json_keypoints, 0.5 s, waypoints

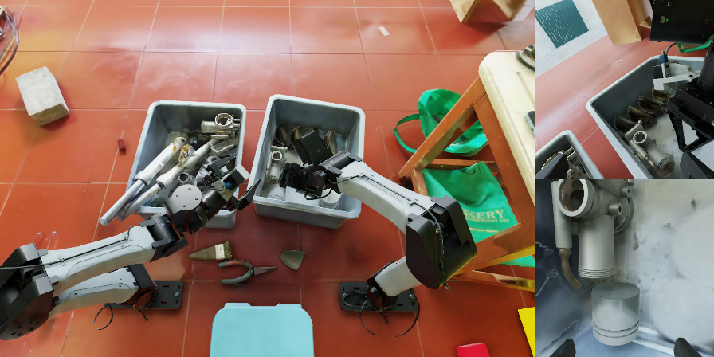R 286 -83 104, 28 35 -89, -13 -91 -40, 71. L 256 43 236, 77 -63 -9, -60 -68 -41, 82. Camera -121 -12 903, 47 0 -88, 1 -100 1
{"right": {"points": [252.7, -125.7, 211.4, 291.6, -42.2, 122.2, 280.0, -124.8, 86.0]}, "left": {"points": [163.7, 117.8, 246.9, 225.8, 7.7, 215.2, 287.2, 77.4, 257.1]}}

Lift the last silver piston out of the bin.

{"right": {"points": [263.5, -96.6, 156.0, 300.1, -9.2, 69.5, 289.4, -90.4, 30.5]}, "left": {"points": [163.5, 117.7, 246.8, 225.6, 7.6, 215.0, 287.1, 77.4, 257.0]}}
